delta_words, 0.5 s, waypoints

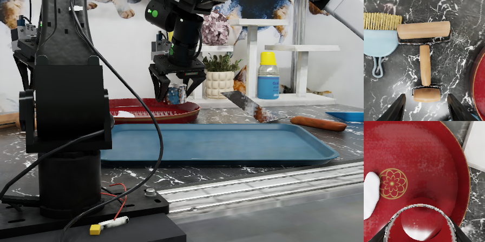R -22 131 1036, -22 90 37, 84 -2 54, 69. L -264 98 858, -27 94 19, 61 2 79, 61. Camera 187, 0 18 98, 100 0 0

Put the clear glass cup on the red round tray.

R left 10 up 6 away 2 tipaway 1 tipleft 2 close 41 L left 12 down 2 away 6 tipaway 2 ccw 1 tipleft 2 close 1
